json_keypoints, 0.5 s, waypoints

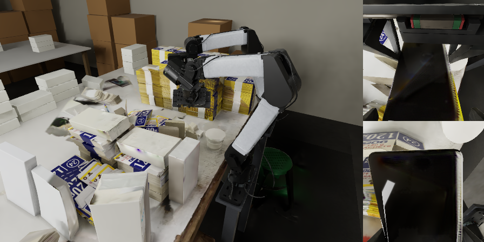R 284 22 273, -17 22 -96, -94 -32 10, 77. L 253 94 308, 25 -62 -74, -92 -40 2, 94. Camera -103 822 715, 42 -75 -51, -87 -49 0
{"right": {"points": [304.7, -4.3, 388.2, 329.3, 36.9, 268.1, 238.3, 6.1, 277.7]}, "left": {"points": [222.6, 168.0, 396.8, 200.3, 71.1, 308.8, 304.9, 116.1, 306.4]}}

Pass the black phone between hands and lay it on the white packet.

{"right": {"points": [304.1, -0.6, 394.3, 324.9, 40.3, 275.2, 243.4, 12.6, 282.9]}, "left": {"points": [222.6, 168.0, 396.8, 199.9, 71.0, 308.7, 305.2, 116.2, 306.5]}}
